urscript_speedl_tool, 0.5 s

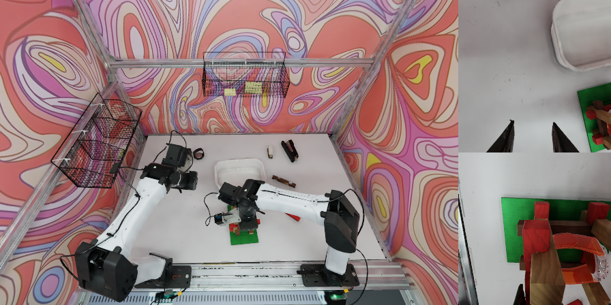R 62 782 289, 1 100 -1, -11 1 99, 16. L -152 681 415, 17 88 44, 98 -12 -14, 33. Camera 885, 0 77 64, 100 0 0

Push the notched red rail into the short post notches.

speedl(in_tool([-0.002, 0.009, -0.001, 0.00, 0.00, 0.00]), a=5) # right
rq_move(255) # right
speedl(in_tool([0.000, 0.000, 0.000, 0.00, 0.00, 0.00]), a=5) # left
rq_move(157) # left
